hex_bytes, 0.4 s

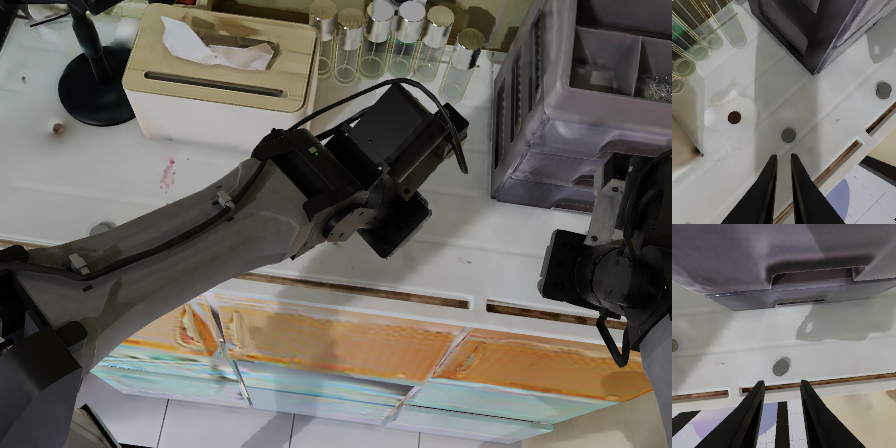R 290 636 232, 11 91 41, 97 -2 -23, 39. L 100 633 300, 40 85 35, 66 0 -75, 16. Camera 706, 5 92 40, 100 -6 0

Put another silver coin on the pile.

7F681086D7FE7F98119167C081486D800800800D55
